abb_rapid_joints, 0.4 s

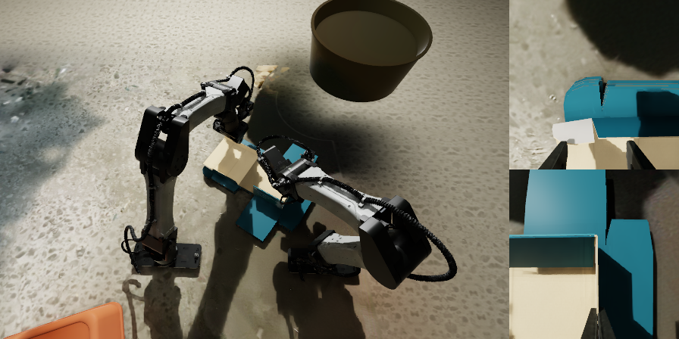R joints 40 69 39 -47 26 66, 216 -148 81, 43 -21 -88, -49 -87 -3, 1. L joints -23 119 95 -57 0 9, 402 59 71, 15 -6 -99, -53 -85 -2, 49. Camera -166 -41 842, 50 2 -87, 4 -100 0
T_ROB_R: MoveAbsJ [39.6,69.5,39.1,-46.9,25.8,66.1], vmax, fine, tool0;
T_ROB_R: g_MoveTo 1.3;
T_ROB_L: MoveAbsJ [-23.0,119.5,95.4,-56.6,0.0,8.9], vmax, fine, tool0;
T_ROB_L: g_MoveTo 49.5;

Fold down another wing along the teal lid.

T_ROB_R: MoveAbsJ [39.5,69.6,38.9,-48.5,26.0,67.9], vmax, fine, tool0;
T_ROB_R: g_MoveTo 0.0;
T_ROB_L: MoveAbsJ [-21.9,109.3,77.6,-55.4,0.3,9.4], vmax, fine, tool0;
T_ROB_L: g_MoveTo 49.6;
